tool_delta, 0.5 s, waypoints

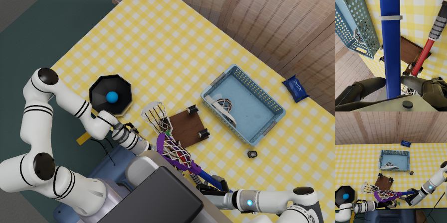R 144 902 -17, -3 67 74, -71 51 -48, 21, tips -10 80 127, -9 125 135, -15 89 80, -33 88 75, -52 93 72. L 24 922 -21, 38 -33 -86, 68 73 2, 14, tips -7 81 127, -5 121 134, 5 90 80, 22 91 75, 41 97 72. Camera 1110, 0 97 23, 100 0 0

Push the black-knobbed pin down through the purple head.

R500500500500500500479t500499500i500499500r500500500 L486499504499499498486t500500500i500500500
